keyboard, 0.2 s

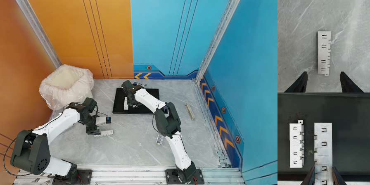R -27 790 571, 2 91 41, 100 -2 0, 30. L -248 792 366, 25 97 3, 15 0 -99, 58. Camera 871, 0 77 64, 100 0 0

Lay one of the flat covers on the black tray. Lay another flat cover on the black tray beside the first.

R> x6
